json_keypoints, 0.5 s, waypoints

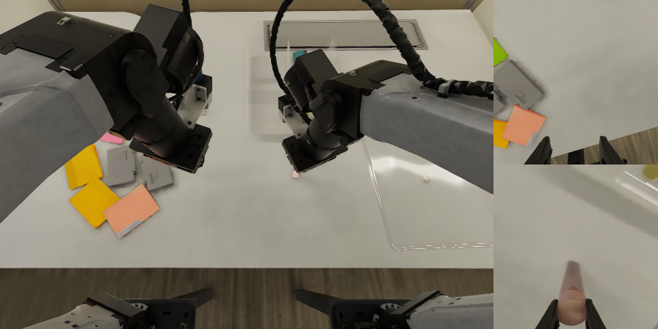R 302 -86 78, 13 6 -99, 43 -90 0, 25. L 268 130 162, 15 -5 -99, -35 -94 0, 43. Camera 82 27 541, 41 1 -91, 0 -100 -1
{"right": {"points": [286.3, -92.5, 197.1, 292.2, -65.4, 78.2, 311.2, -105.8, 78.3]}, "left": {"points": [250.7, 136.7, 280.9, 257.3, 101.0, 162.2, 279.3, 159.8, 162.4]}}

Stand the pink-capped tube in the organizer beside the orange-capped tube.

{"right": {"points": [285.9, -92.1, 232.6, 296.4, -77.2, 113.6, 305.0, -95.3, 113.7]}, "left": {"points": [250.7, 136.8, 280.8, 257.2, 100.7, 162.2, 279.6, 160.5, 162.4]}}
